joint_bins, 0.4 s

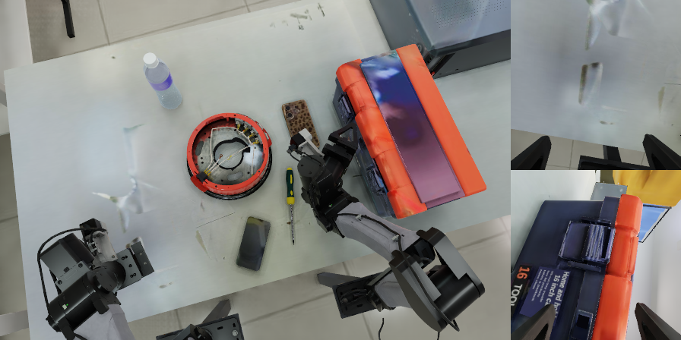R joints 21 92 36 29 65 -72, 376 -243 141, 67 -71 -21, 23 -7 97, 79. L joints 26 70 65 -70 5 14, 219 326 162, 24 4 -97, 20 -98 1, 89. Camera 153 49 949, 24 -7 -97, -26 -97 0

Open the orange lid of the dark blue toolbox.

127 126 129 130 129 128 220 128 128 128 128 128 128 250
